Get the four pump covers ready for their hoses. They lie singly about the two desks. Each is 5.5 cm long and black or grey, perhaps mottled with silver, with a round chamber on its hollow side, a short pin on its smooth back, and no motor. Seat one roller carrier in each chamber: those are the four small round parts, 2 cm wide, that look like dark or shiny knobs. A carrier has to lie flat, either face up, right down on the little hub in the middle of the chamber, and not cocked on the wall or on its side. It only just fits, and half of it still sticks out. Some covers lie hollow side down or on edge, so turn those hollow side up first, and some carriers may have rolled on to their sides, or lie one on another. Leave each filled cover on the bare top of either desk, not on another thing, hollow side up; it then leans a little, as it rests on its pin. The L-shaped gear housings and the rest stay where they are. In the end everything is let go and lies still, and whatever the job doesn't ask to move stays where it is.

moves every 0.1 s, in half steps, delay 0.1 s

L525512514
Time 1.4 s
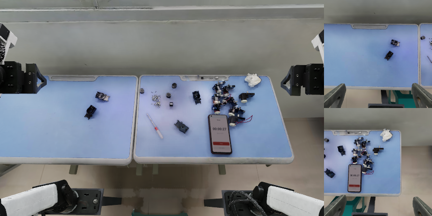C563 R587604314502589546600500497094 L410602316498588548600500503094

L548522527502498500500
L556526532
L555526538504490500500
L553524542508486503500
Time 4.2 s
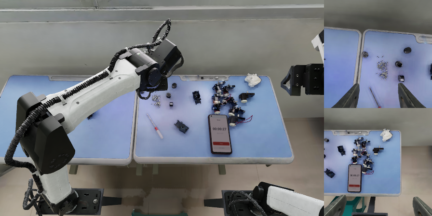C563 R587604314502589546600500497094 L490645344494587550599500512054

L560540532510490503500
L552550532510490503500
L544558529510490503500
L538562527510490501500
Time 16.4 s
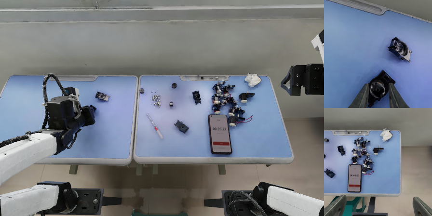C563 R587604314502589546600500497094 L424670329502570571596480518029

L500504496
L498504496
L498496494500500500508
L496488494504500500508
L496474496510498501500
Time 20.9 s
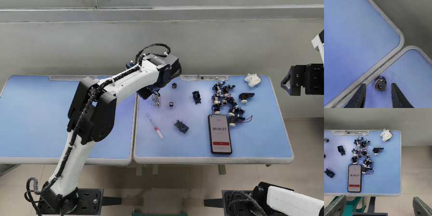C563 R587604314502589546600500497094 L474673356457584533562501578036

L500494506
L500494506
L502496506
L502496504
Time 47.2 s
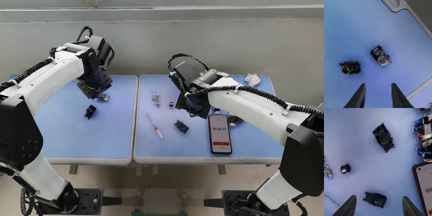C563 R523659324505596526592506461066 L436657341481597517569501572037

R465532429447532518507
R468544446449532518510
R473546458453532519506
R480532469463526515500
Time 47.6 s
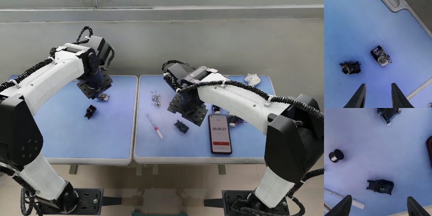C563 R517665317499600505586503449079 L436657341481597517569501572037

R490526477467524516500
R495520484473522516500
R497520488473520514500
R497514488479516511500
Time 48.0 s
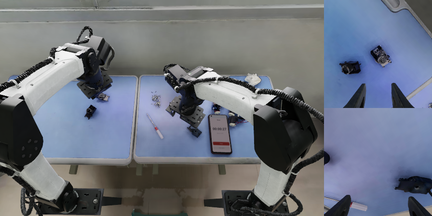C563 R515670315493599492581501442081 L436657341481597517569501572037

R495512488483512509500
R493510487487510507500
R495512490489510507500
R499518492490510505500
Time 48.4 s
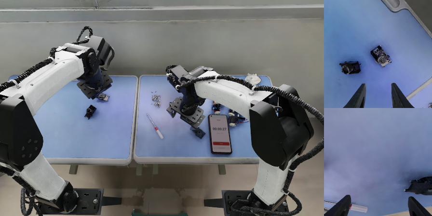C563 R515672315490599487580500440081 L436657341481597517569501572037

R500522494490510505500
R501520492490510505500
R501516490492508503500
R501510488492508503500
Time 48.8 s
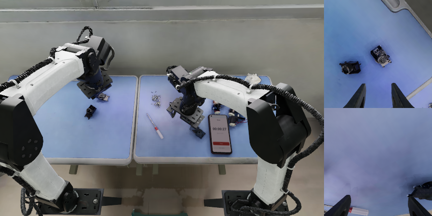C563 R515674315489598486579500439081 L436657341481597517569501572037

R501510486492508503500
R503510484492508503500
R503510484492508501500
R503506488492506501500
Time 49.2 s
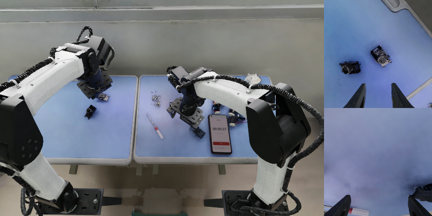C563 R515675315488598486579500438081 L436657341481597517569501572037

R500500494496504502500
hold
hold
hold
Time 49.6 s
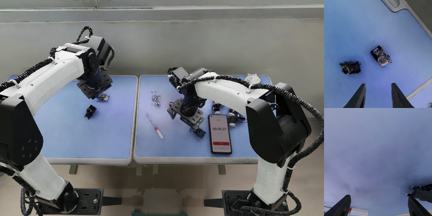C563 R515675314487598484577500436081 L436657341481597517569501572037

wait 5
R500490500502500500500
R500480500504500502500
R500466500508500505500
R500452500512500507500
R502434500513490509500
R502420500515480511500
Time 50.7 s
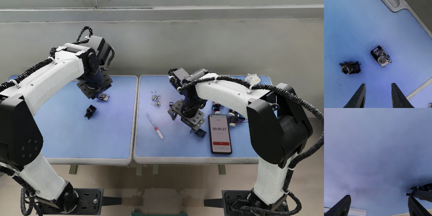C563 R515674313487598484577500436081 L436657341481597517569501572037

R504424496513464511500
R509434491509452509500
R509442493508444507500
R508444495508440507500
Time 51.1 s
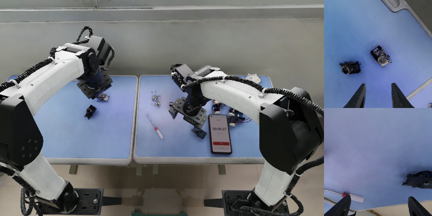C563 R516668312486598485585505447081 L436657341481597517569501572037

R506448496506438506500
R508456495504436504500
R510462495504436502500
R513470493502436500500
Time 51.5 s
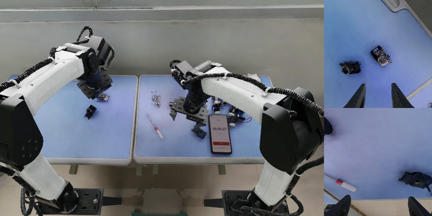C563 R517664311487598483596508475081 L436657341481597517569501572037

R515478491500436496500
R515484493500434494500
R517488493500434494500
R519492493501434492500
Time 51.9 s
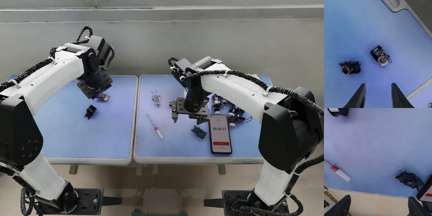C563 R518662310490597480600509498081 L436657341481597517569501572037

R519490493501434490500
R516490495501432490500
R512490495501430490500
R513490493501430490500
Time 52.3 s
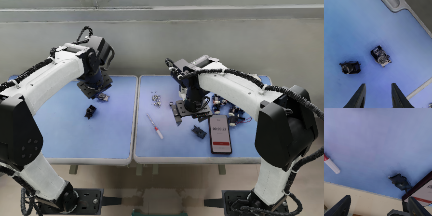C563 R520662310498598478596508528081 L436657341481597517569501572037

R513490493501430490500
R515490493501432490500
R514490495501432488500
R514492497503432488500
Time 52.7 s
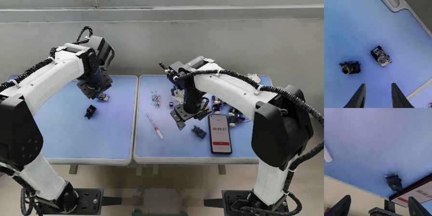C563 R522662309505598478586507551081 L436657341481597517569501572037

R512492497503432488500
R512492497503430488500
R514492497501430488500
R516492497501432488500
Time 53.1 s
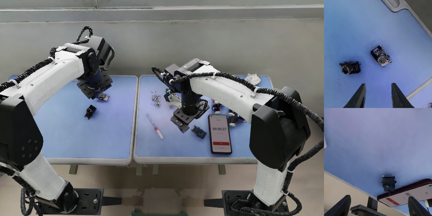C563 R522663309513598483569504573081 L436657341481597517569501572037

R516494495501432486495
R519494493501432486495
R517494491503432486500
R516492495505432488500
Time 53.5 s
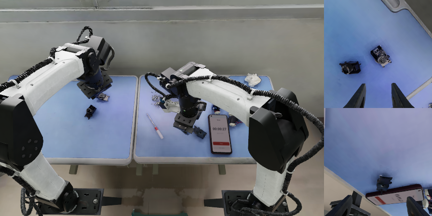C563 R524664308520597487546503589077 L436657341481597517569501572037

R512488503507432492500
R505482508510432497500
R499476514514432499500
R497474514516430499500
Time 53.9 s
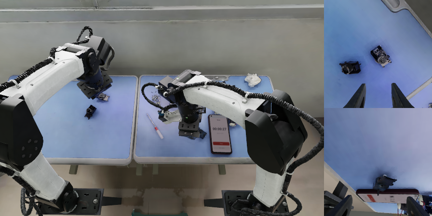C563 R527666306529595490520505598077 L436657341481597517569501572037

R495474516516430501500
R497476516516432499500
R497478518516432501500
R495478518516432501500
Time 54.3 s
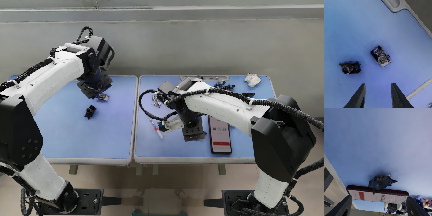C563 R528666305531595499491504600077 L436657341481597517569501572037

R493478520516432501500
R489476519518432501500
R489478519518432501500
R489478519518432501500
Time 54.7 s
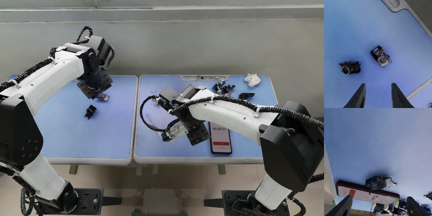C563 R530667305530595509464503593077 L436657341481597517569501572037

R486478521518434501500
R484478523520436501500
R487480519518444501500
R491482515518452501500
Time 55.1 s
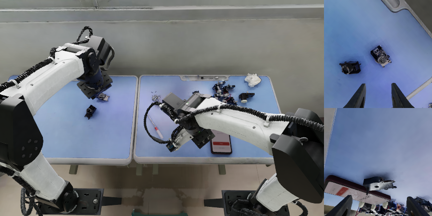C563 R530668305526595518440502580077 L436657341481597517569501572037

R491486513516466501500
R491488513514476501500
R489488513512482499500
R491488511510486499500
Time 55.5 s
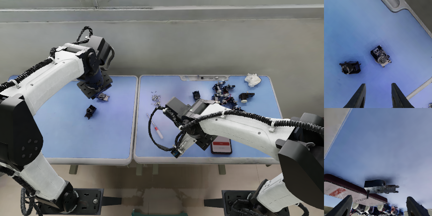C563 R531670304524594522430502572077 L436657341481597517569501572037

R495492510508488497500
R497492508508490497500
R495492508508490497500
R493490510508492499500
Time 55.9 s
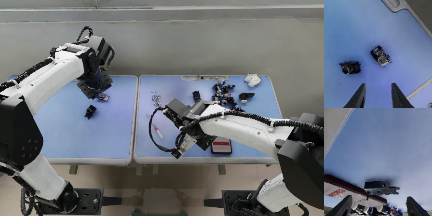C563 R532671304525594522429502570077 L436657341481597517569501572037

R493490512510492499500
R493488512510492499500
R493488512510492499500
R493488510508492499500
R495490508506494500500
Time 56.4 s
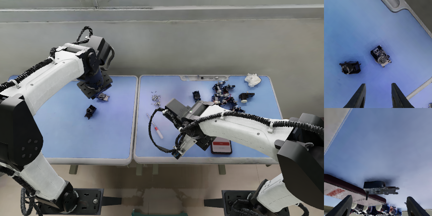C563 R531671304525594524428502569077 L436657341481597517569501572037

R498492506
R498492504
R498492502
R498494500
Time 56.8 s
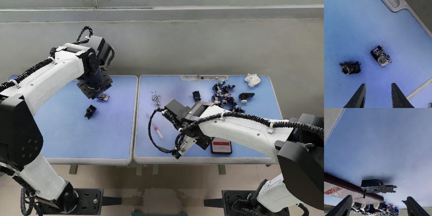C563 R531670305525593526426501568077 L436657341481597517569501572037

hold
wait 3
R502510500
R504518502500498500500
R506522502
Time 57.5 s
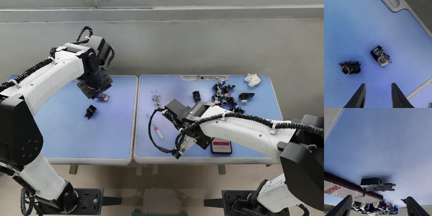C563 R531670305524593527426500567077 L436657341481597517569501572037

R504522504500496500500
R501518508
R503520508
R505522508500498500500
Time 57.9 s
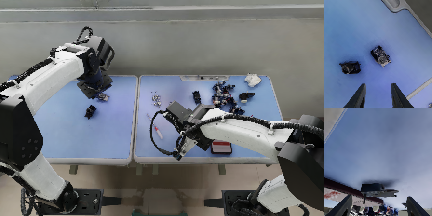C563 R531672305523593528425499566077 L436657341481597517569501572037

R508526507
R506520506
R504516506
R506512506
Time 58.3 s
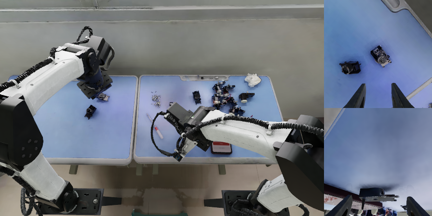C563 R531674305522593529423498564077 L436657341481597517569501572037

R508512505
R508512503
R508514503
R508512503
R508512503
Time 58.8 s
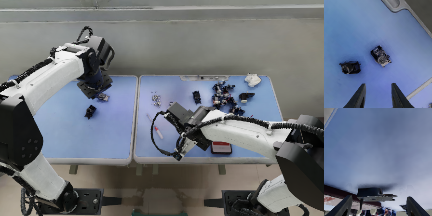C563 R531674306522593529423498564077 L436657341481597517569501572037

R506510500
R502508498
hold
hold
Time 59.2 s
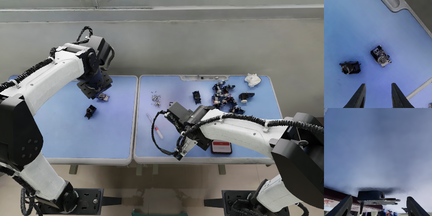C563 R532675306523593528424499565077 L436657341481597517569501572037

hold
hold
R500500498500498500473
R500500498500498500473
R500500500500498500485
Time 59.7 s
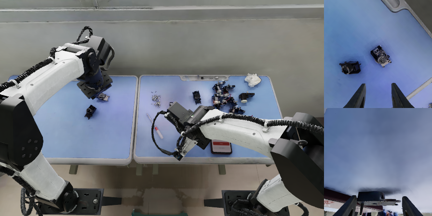C563 R532676306523593528424500565056 L436657341481597517569501572037

R500498500500500500494
R500498500500500500494
R498498500500500500494
R500488500500500500504
R500478500
R500466496494504506500
R503452490487508511500
R501448488478514521500
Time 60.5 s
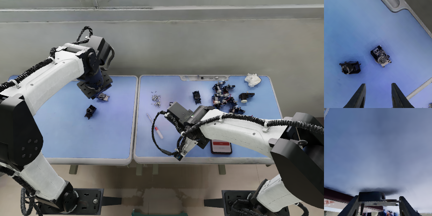C563 R532675306524593527424500565055 L436657341481597517569501572037

R495446484472518530500
R491450481465520536500
R486452477463520539500
R484452475463520541500
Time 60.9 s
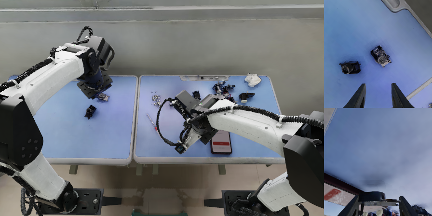C563 R533671307516598515431500572055 L436657341481597517569501572037

R480450475463520545500
R476448476465520548500
R471444480466520550500
R465444479468518552500
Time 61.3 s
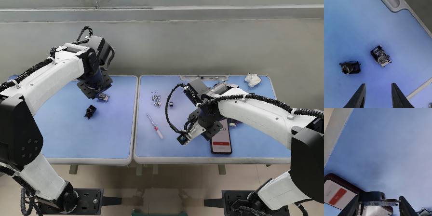C563 R533669306500600499441501580055 L436657341481597517569501572037

R459446481468518552500
R455448483470520554500
R451450486472520554500
R451454488472522556500
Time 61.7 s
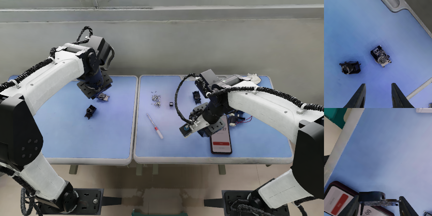C563 R531666305479597488449500586055 L436657341481597517569501572037

R449458490472522556500
R448462494474524558500
R446468496474524558500
R448474498476526558500
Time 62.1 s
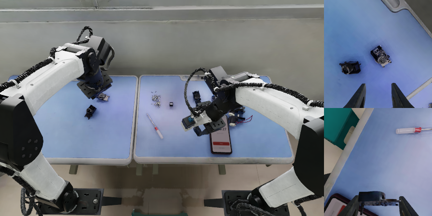C563 R526663305455587482459498591055 L436657341481597517569501572037

R448474502476526560500
R447476506478526561500
R447474510480526563500
R449472512483526563500
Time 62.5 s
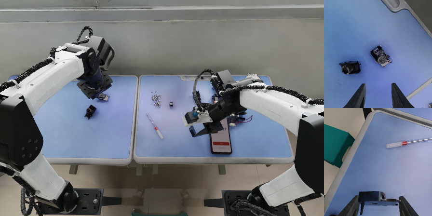C563 R522663305438576481469498595055 L436657341481597517569501572037

R451470517485526565500
R454468521487526563500
R456464525491524564500
R461474519494518556500
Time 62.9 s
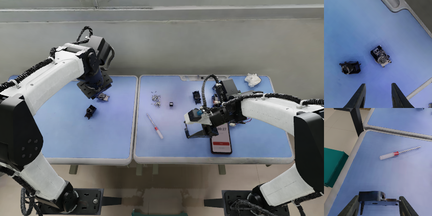C563 R518665304420559486482500598055 L436657341481597517569501572037

R463482513497514548500
R471480512499508538500
R477482508500504530500
R481480507502500524500
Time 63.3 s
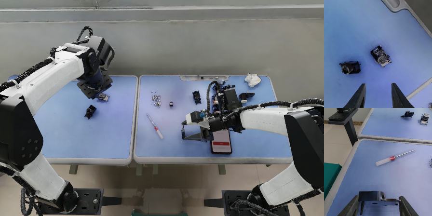C563 R515668304412547492491500600055 L436657341481597517569501572037

R484488499501496520500
R486490493499496518500
R489492491499496516500
R489490491499496516500
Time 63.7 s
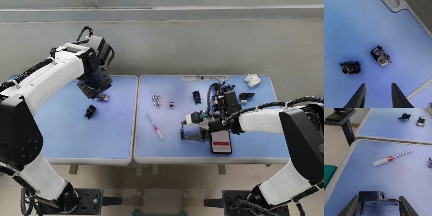C563 R514670305411545494493498600055 L436657341481597517569501572037

R489490491497496516500
R488490493497496516500
R490486493497494516500
R488482495497494516500
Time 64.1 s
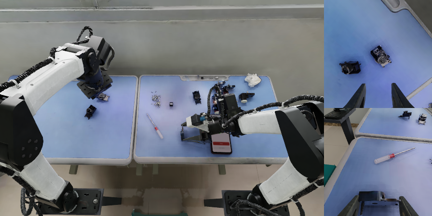C563 R515672304410544495493498600055 L436657341481597517569501572037

R490480495497494514500
R490480495497496514500
R490480497497496514500
R490480495497496512500
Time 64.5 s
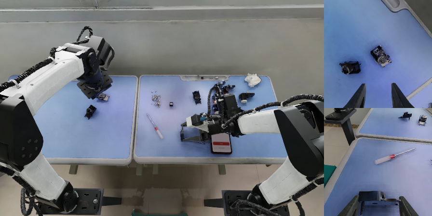C563 R514672304410543494493498600055 L436657341481597517569501572037

R490482495497496512500
R492484497497496510500
R496488498498498506500
R498494500
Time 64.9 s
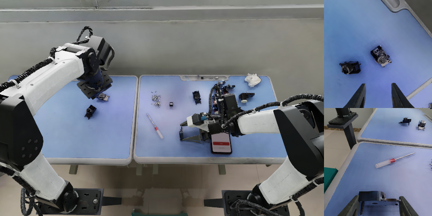C563 R513670304408539493491499600055 L436657341481597517569501572037

hold
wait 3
R500508500498500498500
R500516498494500498500
R500520496492500497500
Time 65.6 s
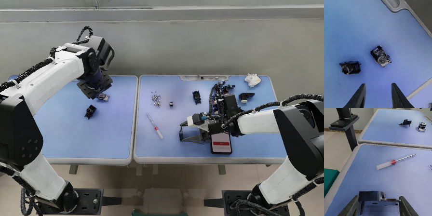C563 R513670303408538492491500600055 L436657341481597517569501572037

R502520496494500498500
R500510500
R500504502
R500504502
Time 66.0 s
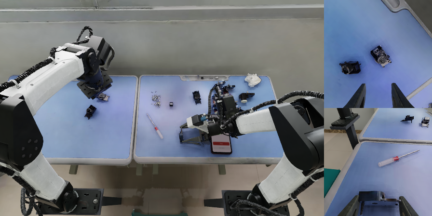C563 R513672302408538490491503600055 L436657341481597517569501572037

R500504502
R500504502
R500504502
R500504502500500498519
R500504502500500498518
R500502502500500498512
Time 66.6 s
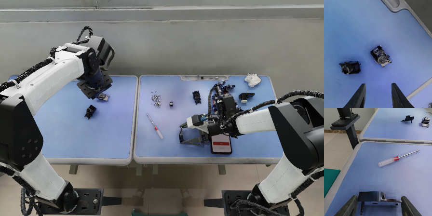C563 R513672302408538490491504600067 L436657341481597517569501572037

hold
hold
hold
R504494500502502498500
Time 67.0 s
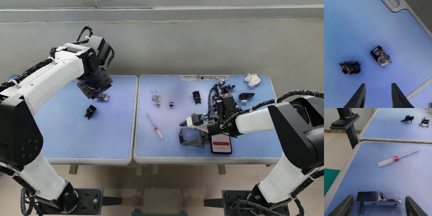C563 R513672303408538490491504600073 L436657341481597517569501572037

R508486501506504500500
R514474501510506501500
R518462501514506503500
R523448494515506493500
R527444486509504481500
R526440474505504464500
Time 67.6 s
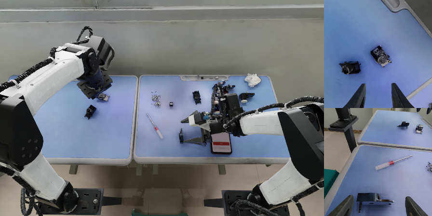C563 R514666304408538494492496600073 L436657341481597517569501572037

R524440472501502452500
R522438473500502444500
R520440469496502440500
R522444468492504437500
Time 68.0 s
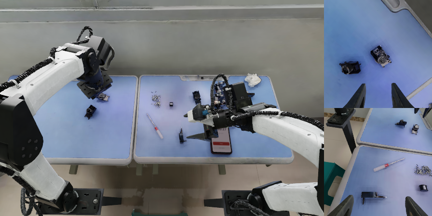C563 R516653304416554499493491599073 L436657341481597517569501572037

R526444468491504435500
R530440470491506433500
R532434470493508433500
R530468476493510433500
